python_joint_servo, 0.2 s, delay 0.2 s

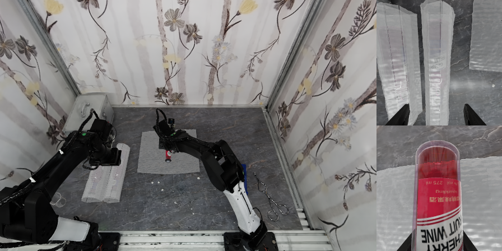R joints 41 129 98 -27 15 38, 440 34 52, 55 15 -82, 4 -99 -15, 49. L joints -8 81 66 -62 -1 -10, 284 268 134, 21 0 -98, 1 -100 0, 68. Camera -125 -56 883, 63 -1 -77, 0 -100 1
right.servo_j([0.723, 2.248, 1.719, -0.477, 0.263, 0.660])
right.gripper.move(0.049)
left.servo_j([-0.146, 1.421, 1.144, -1.078, -0.011, -0.180])
left.gripper.move(0.068)

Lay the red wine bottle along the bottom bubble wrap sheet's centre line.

right.servo_j([0.731, 2.278, 1.714, -0.374, 0.253, 0.666])
right.gripper.move(0.036)
left.gripper.move(0.067)
